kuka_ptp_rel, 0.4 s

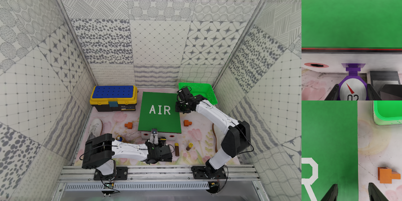R joints 27 95 84 -52 8 30, 372 -146 172, 44 7 -89, -7 -99 -11, 44. L joints -80 89 48 -32 -49 -68, 176 42 90, 77 -5 -64, -7 -100 0, 37. Camera -132 80 886, 63 -2 -77, -1 -100 2

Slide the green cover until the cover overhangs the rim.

L: PTP_REL {A1 0.86, A2 0.23, A3 0.38, A4 0.81, A5 -1.63, A6 0.08}
L: GRIP(0.0)
